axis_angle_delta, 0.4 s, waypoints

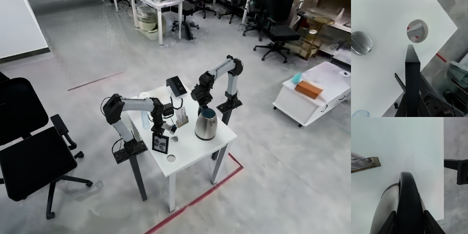R 3 -139 198, 17 -12 -98, -14 -99 10, 38. L -52 232 142, -22 5 -97, -63 75 18, 13. Camera -739 539 1116, 59 -36 -73, -52 -86 1

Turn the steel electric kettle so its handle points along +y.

right position: -0.7 2.7 0.3; rotation: 0.41 0.08 0.91 11.0; gripper: 2.0
left position: -0.4 -0.4 -0.4; rotation: -0.79 0.60 0.14 1.3; gripper: 0.0
